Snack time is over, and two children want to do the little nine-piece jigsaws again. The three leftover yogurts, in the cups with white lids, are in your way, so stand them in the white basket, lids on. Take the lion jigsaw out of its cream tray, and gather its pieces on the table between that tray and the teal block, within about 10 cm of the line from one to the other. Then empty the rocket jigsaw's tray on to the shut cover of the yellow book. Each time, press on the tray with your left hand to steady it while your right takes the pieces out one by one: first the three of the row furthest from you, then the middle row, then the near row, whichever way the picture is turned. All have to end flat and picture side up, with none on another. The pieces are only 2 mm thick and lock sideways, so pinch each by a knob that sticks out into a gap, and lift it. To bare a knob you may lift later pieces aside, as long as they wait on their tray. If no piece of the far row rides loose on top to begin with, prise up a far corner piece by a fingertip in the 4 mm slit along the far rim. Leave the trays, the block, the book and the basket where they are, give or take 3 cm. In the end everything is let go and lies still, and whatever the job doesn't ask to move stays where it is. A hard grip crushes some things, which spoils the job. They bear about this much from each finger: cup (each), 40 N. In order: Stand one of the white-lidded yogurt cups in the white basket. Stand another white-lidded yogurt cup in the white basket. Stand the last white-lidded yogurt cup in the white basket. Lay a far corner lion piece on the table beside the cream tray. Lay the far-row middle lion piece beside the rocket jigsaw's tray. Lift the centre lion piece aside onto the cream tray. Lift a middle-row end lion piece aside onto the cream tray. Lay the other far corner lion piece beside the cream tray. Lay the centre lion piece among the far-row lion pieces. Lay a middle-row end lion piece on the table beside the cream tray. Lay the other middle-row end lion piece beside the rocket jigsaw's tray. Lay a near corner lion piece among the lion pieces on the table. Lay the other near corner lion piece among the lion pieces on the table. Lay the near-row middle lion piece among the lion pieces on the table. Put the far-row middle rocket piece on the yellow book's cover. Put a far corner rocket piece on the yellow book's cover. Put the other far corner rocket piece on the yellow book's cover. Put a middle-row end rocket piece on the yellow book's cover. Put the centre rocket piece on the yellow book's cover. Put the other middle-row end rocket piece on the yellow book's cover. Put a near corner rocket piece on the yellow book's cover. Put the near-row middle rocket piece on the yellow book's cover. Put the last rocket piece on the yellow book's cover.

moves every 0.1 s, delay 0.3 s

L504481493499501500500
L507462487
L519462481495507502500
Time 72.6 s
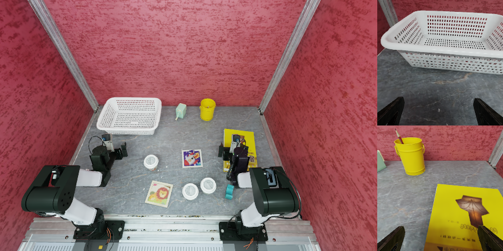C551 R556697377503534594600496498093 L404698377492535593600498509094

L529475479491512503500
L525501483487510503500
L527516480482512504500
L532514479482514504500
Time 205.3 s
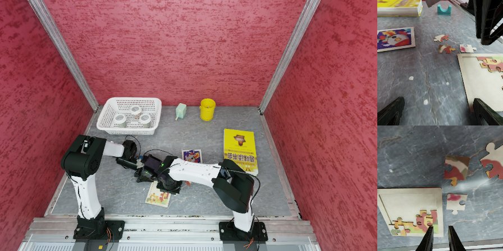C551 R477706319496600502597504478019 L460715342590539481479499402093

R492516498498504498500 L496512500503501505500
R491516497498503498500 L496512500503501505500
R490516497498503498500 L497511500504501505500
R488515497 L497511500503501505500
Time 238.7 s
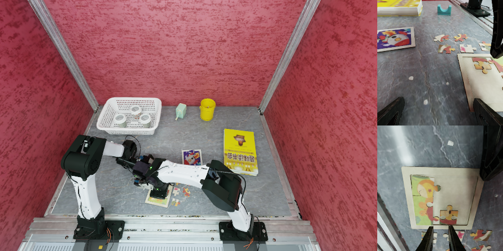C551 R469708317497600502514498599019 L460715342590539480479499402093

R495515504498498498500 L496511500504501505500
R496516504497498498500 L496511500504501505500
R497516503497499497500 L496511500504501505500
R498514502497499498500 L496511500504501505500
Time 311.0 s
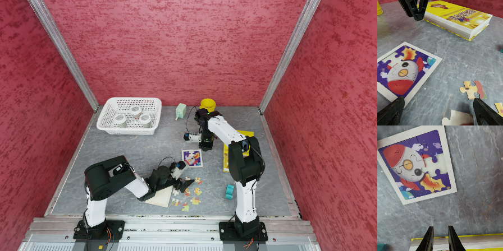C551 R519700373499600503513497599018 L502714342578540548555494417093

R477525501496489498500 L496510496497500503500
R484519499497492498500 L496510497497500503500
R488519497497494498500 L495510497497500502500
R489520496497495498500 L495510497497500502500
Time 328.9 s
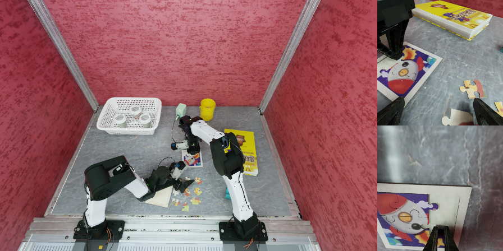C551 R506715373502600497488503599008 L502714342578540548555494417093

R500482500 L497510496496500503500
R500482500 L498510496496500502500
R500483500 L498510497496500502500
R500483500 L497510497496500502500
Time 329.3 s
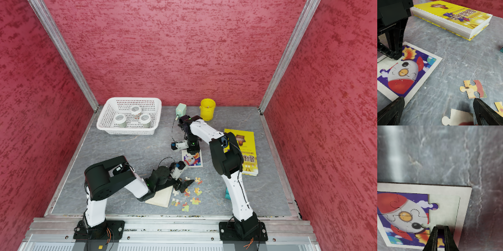C551 R506715373503600496488504599008 L502714342578540549555494417093

R500483500 L497510497496500503500
R500484500 L497510497496500503500
R500487500 L497510497496500503500
R499489501 L497510497496500502500
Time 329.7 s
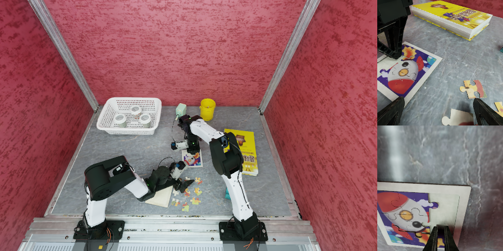C551 R506714373503600496488505599008 L502714342578540549555494417093

R499491503503500502500 L497510497496500502500
R498491504503500502500 L497510497496500503500
R498492504503500502500 L498510496496500503500
R499495503 L498510496496500502500
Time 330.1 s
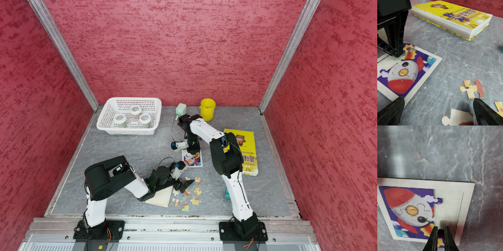C551 R507713372504600494488507599008 L502714342578540549555494417093

R499499503 L497510497496500502500
R500501502 L497510498496500502500
R500502502 L497510498496500503500
R500502502 L497510497496500502500
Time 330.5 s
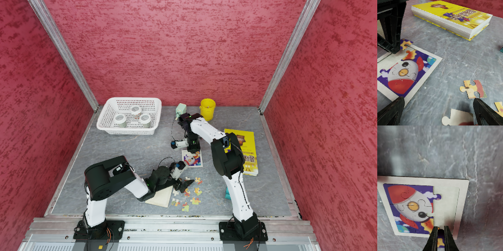C551 R507710373503600496488504599008 L502714342578540549555494417093

L497510497496500502500
L498510496496500502500
L498510496496500503500
R501502499 L498510496496500502500
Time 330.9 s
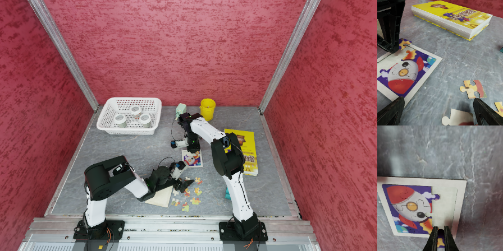C551 R506711373502600497488503599008 L502714342578540549555494417093

R501502499 L497510498496500502500
R500502499 L497510498496500503500
R511488502500505499500 L497509497496500502500
R522475505500510499500 L498510496496500502500
R535476508500516499500 L497510497496500502500
R544478513501521500500 L497510497496500503500
R541486510501519500500 L497510497496500502500
R540495507499519499500 L498510496496500502500
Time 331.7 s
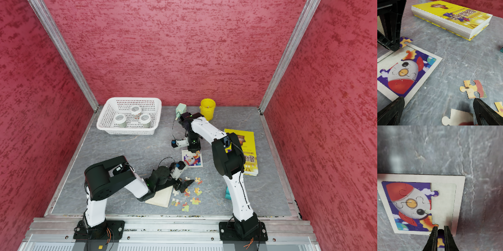C551 R510708374502600497493503600008 L502714342578540549555494417093

R539500505498519499500 L497510497496500503500
R534501505498518499500 L497510497496500503500
R537500506499519499500 L497510497496500503500
R540500508499520499500 L497510497496500503500
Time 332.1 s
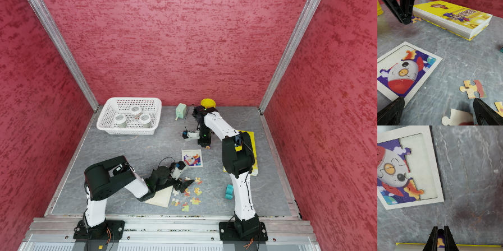C551 R523704379501600499513501599008 L502714342578540549555494417093

R536499506499518499500 L497510497496500502500
R538499508500519499500 L497510497496500502500
R539499509500520500500 L497510497496500503500
R535499508500518500500 L497510497496500503500
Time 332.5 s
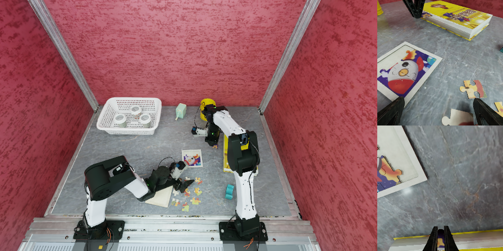C551 R535705382501600498532502595008 L502714342578540549555494417093

R536499510500519500500 L498510497496500502500
R533499511500518500500 L497510497496500502500
R530500511500517500500 L497510496496500503500
R523504507498513499500 L498510496496500503500
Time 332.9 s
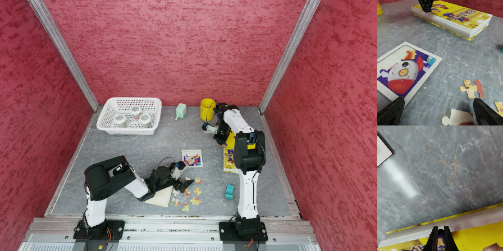C551 R547704385501600498549501587008 L502714342578540549555494417093

R517514503496510499500 L497510497496500502500
R512520501495508499500 L497510498496500503500
R511523500495506500500 L497510498496500503500
R509519500496505500500 L498510496496500502500
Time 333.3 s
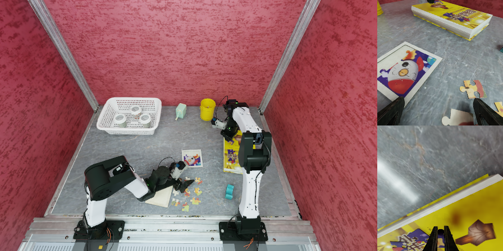C551 R555701388501600502561498579008 L502714342578540549555494417093

R507516501497504500500 L497510496496500502500
R503515500497503499500 L497510497496500503500
R502515499497502500500 L497510497496500503500
R502515499497502500514 L497510497496500502500
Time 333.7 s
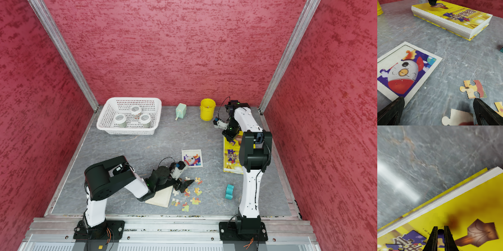C551 R558703389501600501564499577008 L502714342578540549555494417093

R502515499497502500511 L497510497496500502500
R501514498496501499507 L497510497496500502500
R501510498497501499500 L498510496496500502500
R501505498 L498510496496500502500
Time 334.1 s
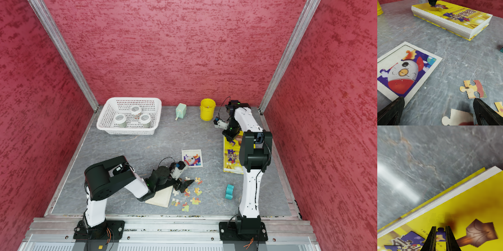C551 R558704389501600501564499576019 L502714342578540549555494417093

L497510497496500503500
R501495500 L497510498496500502500
R501492500 L497510497496500502500
R501486500 L497510497496500503500
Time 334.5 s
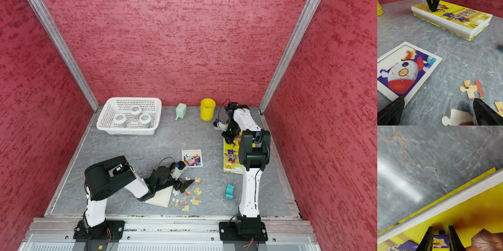C551 R558707388501600498565501576019 L502714342578540549555494417093

R501480500 L497510496496500503500
R501480501 L497509497496500502500
R501484501 L497510497496500503500
R501490499 L497510497496500502500
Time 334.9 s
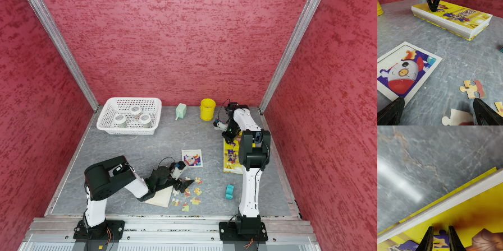C551 R558706388501600497565501576019 L502714342578540549555494417093

R501492498 L497510497496500502500
R501492500 L497510497496500503500
R501492500 L498510496496500502500
R501492501 L498510496496500502500
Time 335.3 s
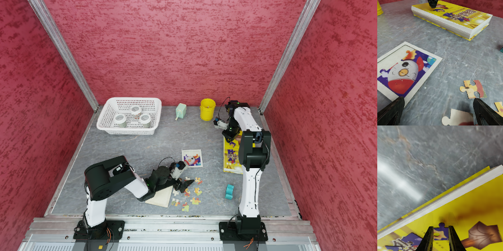C551 R558705388501600497565501576019 L502714342578540549555494417093

R501494501 L497510497496500502500
R501495500 L497510497496500502500
R501497500 L497510497496500502500
R500497500 L497510497496500503500
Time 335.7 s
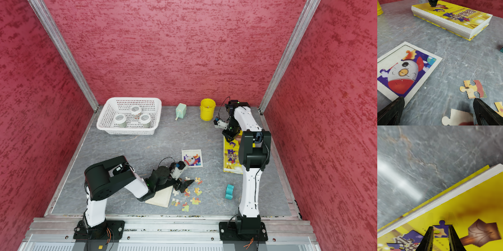C551 R558703388501600497565501576019 L502714342578540549555494417093

R500497501 L497510497496500503500
R500497501 L497510497496500502500
R500497501 L497510497496500503500
R500497501 L497510497496500503500
R500497501 L498510496496500503500
R500497501 L497510496496500502500
R500497501 L497510497496500502500
R500497501 L497510498496500502500
R500498500 L497510497496500503500
R500498500 L497510497496500503500
L498510496496500502500
L497510497496500502500
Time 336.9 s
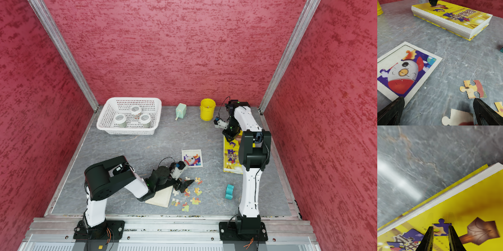C551 R558703388502600497565501576019 L502714342578540549555494417093

L497510497496500502500
L497510497496500503500
L498510496496500503500
L497510497496500503500
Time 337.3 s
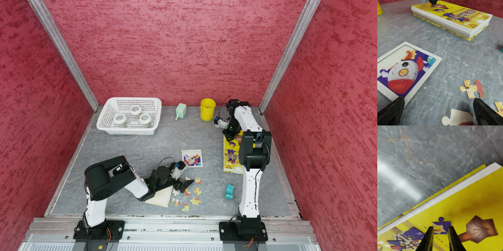C551 R558702389502600498565500576019 L502714342578540549555494417093

L497510497496500503500
R485501496500505501500 L497510498496500502500
R471501492500511501500 L497510497496500502500
R464502490500514501500 L497510497496500503500
R454501489500516501500 L498510496496500503500
R452502490501518502500 L498510497496500502500
R457503490501519502500 L497510497496500502500
R457503490501520502500 L497510498496500503500
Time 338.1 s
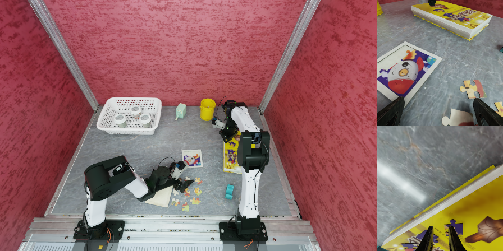C551 R550702386502600497572500569019 L502714342578540549555494417093

R455502491501521502500 L497510497496500502500
R456503491501520502500 L497510497496500502500
R455503489501521503500 L498510496496500502500
R455503489500521503500 L498510496496501502500
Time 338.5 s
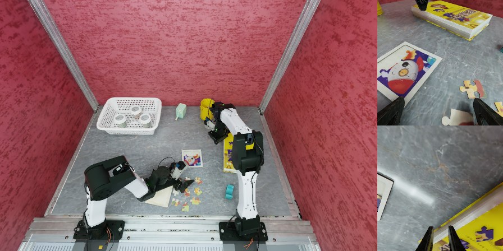C551 R537702382502600498583500556019 L502714342578540549555494417093

R457502490500521503500 L498510496496500503500
R455502490501521502500 L497510497496500502500
R453502491501521502500 L497510497496500503500
R456502493501520502500 L497510497496500502500
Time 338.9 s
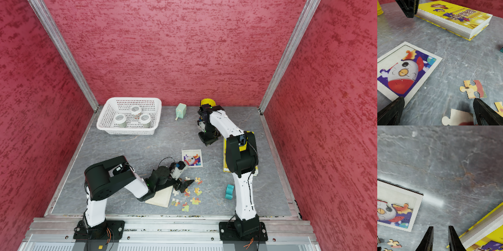C551 R524702378501600498591500542019 L502714342578540549555494417093

R459510495501519502500 L497510497496500502500
R465519494499518502500 L497510497496500502500
R470526494498516501500 L497510497496500503500
R474530495498513501500 L498510496496501503500
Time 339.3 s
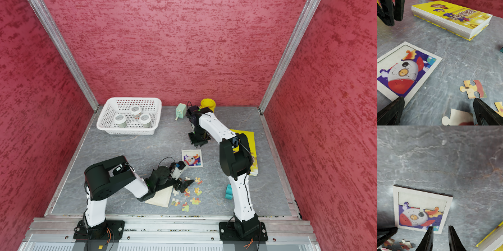C551 R510700375499600501597500526019 L502714342578540549555494417093

R481529497498509500500 L498510496496500502500
R485530497497507499500 L498510496496500502500
R488530497497505499500 L498510496496500502500
R489530495497503499500 L497510497496500503500
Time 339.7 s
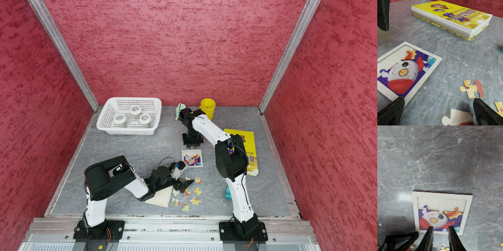C551 R503702373498600502599502514019 L502714342578540549555494417093

R489529495497502499500 L497510498496500503500
R489528495497502499500 L497510497496500502500
R489528495497502499500 L497510497496500502500
R490529494497502499500 L497510497496500503500
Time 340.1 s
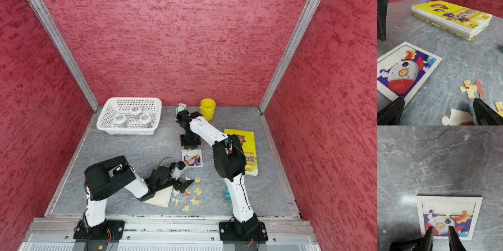C551 R501705373498600501600502510019 L502714342578540549555494417093

R491528494497501499500 L497510497496500502500
R493526495497501499500 L497510497496500502500
R494523496497500499500 L497510497496500503500
R495522496496500498500 L498510496496500502500
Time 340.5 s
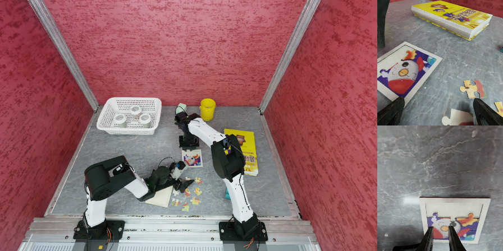C551 R499707372497600502600503508019 L502714342578540549555494417093

R496522496496500498500 L498510496496500503500
R496522496496500498500 L497510497496500503500
R496517497 L497510498496500502500
R497508498 L497510498496500502500
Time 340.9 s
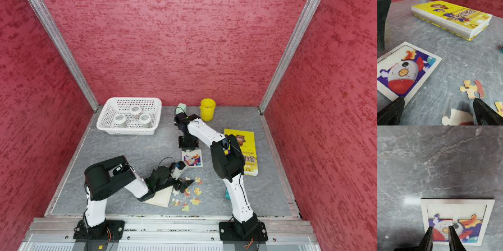C551 R499709372497600501600502507019 L502714342578540549555494417093

R498502500 L497510497496500503500
L498510496496500502500
L498510496496500502500
L497510497496500502500
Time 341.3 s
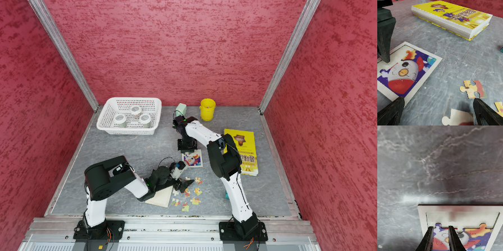C551 R498713371499600499600502507019 L502714342578540549555494417093

L497510497496500502500
L497510497496500503500
L497510497496500503500
R500500500 L497510497496500502500
R499500501 L497510497496500502500
R499500502 L497510497496500502500
R498500502 L497510497496500503500
R498499503 L498510496496500503500
R498497503 L498510496496500502500
R498497503 L497510497496500502500
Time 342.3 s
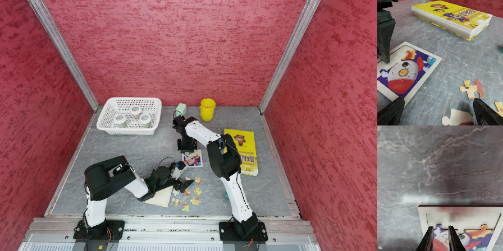C551 R498714371499600498600501507019 L502714342578540549555494417093

R498497504 L497510498496500503500
R498497503 L497510497496500503500
R498497503 L497510497496500502500
L497510497496500502500
L497510497496500503500
L498510496496500503500
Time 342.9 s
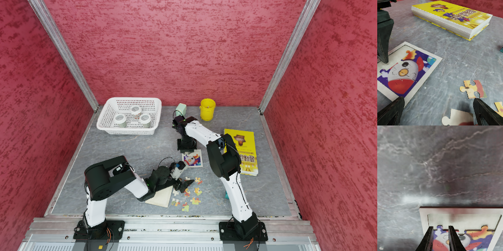C551 R497713372498600499600502507019 L502714342578540549555494417093

L498510496496500502500
L497510497496500502500
L497510498496500503500
R500505497499499499500 L497510497496500503500
R500509496498499499500 L497510497496500502500
R500511496497499498500 L497510497496500502500
R500512496497499498500 L497510497496500502500
R501508497 L498510496496500503500
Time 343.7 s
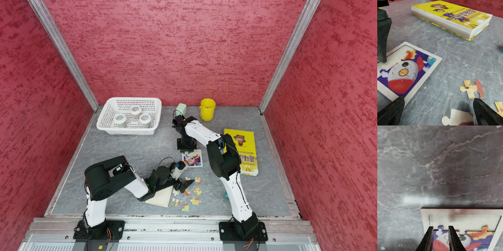C551 R497713372498600499600502507019 L502714342578540549555494417093

R501505497 L498510496496500502500
R501505497 L497510497496500502500
R501505497 L497510498496500503500
R501505497 L497510497496500503500
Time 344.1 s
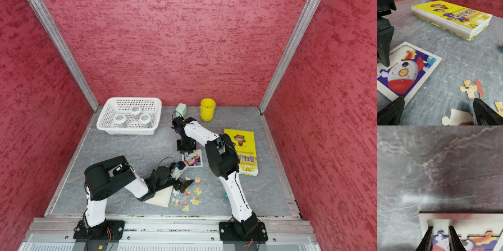C551 R497715372499600498600501508019 L502714342578540549555494417093

R501505497 L497510497496500502500
R501505497499500499495 L497510497496500502500
R501504498499500499495 L497510497496500503500
R501504498499500499492 L498510496496500503500
R503504498499500499493 L498510497496500502500
R503504498499500499495 L497510497496500502500
R502503498499500500495 L497510497496500502500
R501503498499500500495 L497510497496500502500
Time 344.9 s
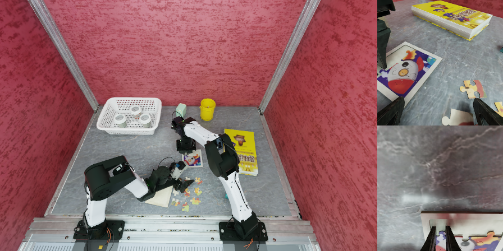C551 R497715372500600498600500508008 L502714342578540549555494417093

R501503498499500500495 L497510497496500503500
R501500498499500500505 L497510497496500503500
R501496499 L498510496496500502500
R501488499 L498509497497500502500
R501481499 L497509497497500502500
R501481499 L497509498497500502500
R501482499 L497509498497500502500
R501484499 L497509497497500502500
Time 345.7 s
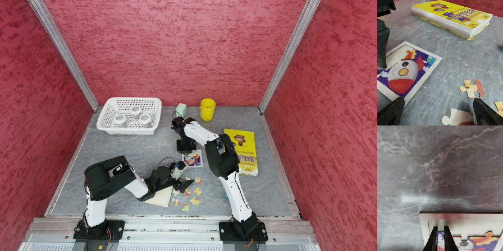C551 R497715372500600498600500508007 L502714342577541549555494417093

R501485499 L498509497497500502500
R500487500 L498509497497500502500
R498489504 L497509497497500502500
R497491505503500502500 L497509498497500502500
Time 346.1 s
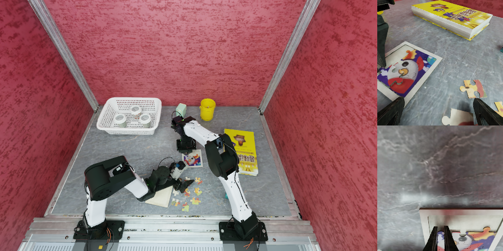C551 R497714370501600495600499508008 L502714342578540549555494417093

R497493505503500502500 L497509498497500502500
R498494504503500502500 L497509497497500503500
R498494504503500502500 L498509497497501502500
R498494504 L498509497497500502500
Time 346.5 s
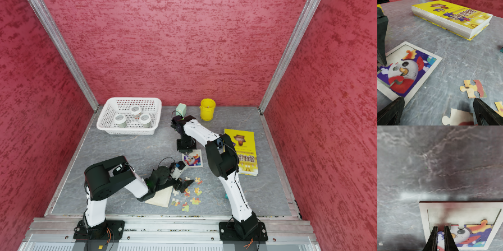C551 R497712370501600495600499508008 L502714342578540549555494417093

R498494504 L498509497497500502500
R499495503 L498509497497501502500
R499497502 L497509498497500502500
L498509497497500503500
R501503499 L498509496497501502500
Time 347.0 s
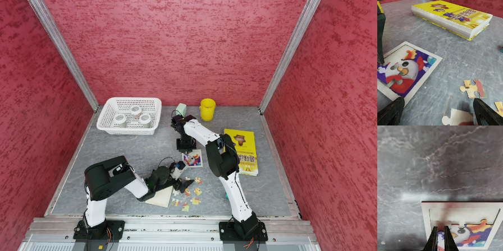C551 R497711371500600497600500508008 L502714342578540549555494417093

R501503499 L498509497497501503500
R501503499 L497509498497500503500
R502503498 L498509496497501502500
R501503498 L498509496497501502500
R501503498 L498509497497501503500
L498509496497501503500
L498509496497501503500
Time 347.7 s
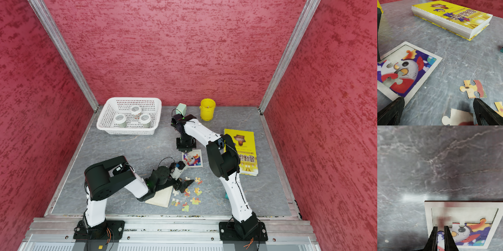C551 R497711371499600498600501508008 L502714342578540549555494417093

L498509496497501503500
L498509497497501503500
R515488499499496499500 L498509497497501503500
R531476498500491499500 L498509497497501503500
R543476496500486499500 L498509496497501502500
R551480497500485500500 L498509496497501503500
R550488498500483499500 L498509496497501503500
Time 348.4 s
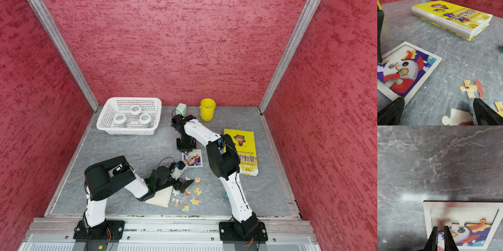C551 R498710371500600497599501512008 L502714342578540549555494417093

R533497498500485499500 L498509496497501503500
R531500499500484500500 L498510497497501503500
R534499500502484500500 L498509497497501503500
R540497500502482500500 L498509497497501503500
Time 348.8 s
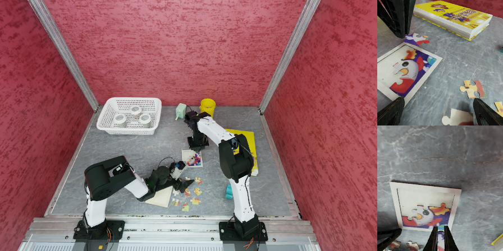C551 R515705370500600495597501523008 L502714342578540549555494417093

R533494503503486501500 L498509496497501503500
R533495505503485501500 L498509496497501503500
R534497503503484500500 L498509496497501503500
R541498500502482500500 L498509496497501503500
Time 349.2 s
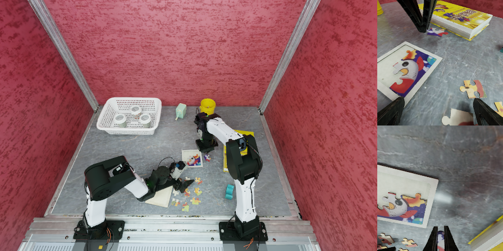C551 R526705368500600495593501536008 L502714342578540549555494417093

R533497501502486500500 L498509497497501503500
R534496502502485500500 L498509497497501503500
R535497502502484499500 L498509497497501503500
R541498499501482499500 L498509496497501502500
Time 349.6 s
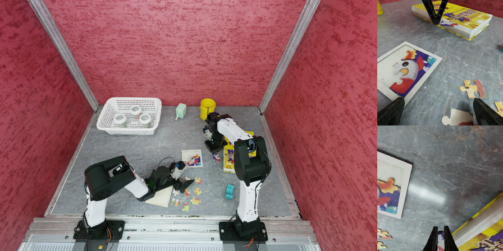C551 R538705368500600496588502548008 L502714342578540549555494417093

R533498499501486499500 L498509496497501503500
R535498500501485499500 L498509496497501503500
R534498500502483499500 L498509496497501503500
R536498499501483499500 L498509497497501503500
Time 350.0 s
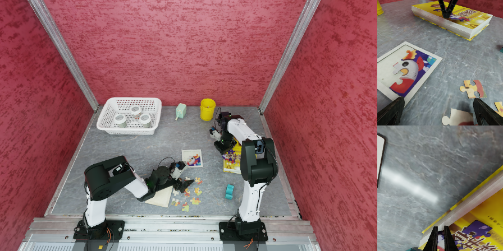C551 R550705368500600496581502558008 L502714342578540549555494417093

R534498498501485499500 L498509497497501503500
R527502499501487499500 L498509496497501503500
R519506499501489499500 L498509496497501503500
R515508499501491500500 L498509496497501503500
